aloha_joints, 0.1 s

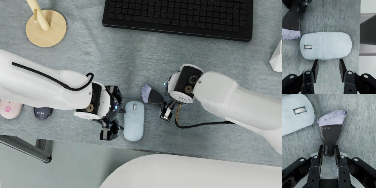R joints -54 -6 90 -67 35 -8 59, 367 -26 19, 5 15 -99, 95 -30 0, 27. L joints -78 22 -131 -99 -25 -4 -29, 305 97 38, 3 -26 -96, -100 4 -4, 43. Camera 94 25 981, 29 2 -96, 8 -100 0
[-1.356, 0.386, -2.283, -1.727, -0.438, -0.077, -0.503, 0.48, -0.934, -0.102, 1.566, -1.174, 0.617, -0.145, 1.028, 0.31]

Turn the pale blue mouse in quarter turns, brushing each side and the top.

[-1.403, 0.412, -2.272, -1.780, -0.416, -0.075, -0.529, 0.47, -0.934, -0.102, 1.566, -1.174, 0.617, -0.145, 1.028, 0.00]
